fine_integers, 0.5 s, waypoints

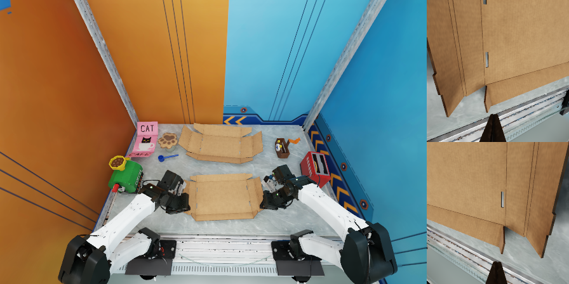R 161 -174 84, -3 48 -88, 3 -88 -48, 0. L 151 160 86, 7 -48 -88, 6 -88 48, 0. Camera -123 40 882, 64 1 -77, 1 -100 0
16120,-17367,8428,-26452,-518,298,0,15076,15961,8634,26409,979,740,0

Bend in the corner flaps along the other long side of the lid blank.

34904,-19315,7423,-26176,-186,-1520,0,32362,19704,7568,26199,726,212,0
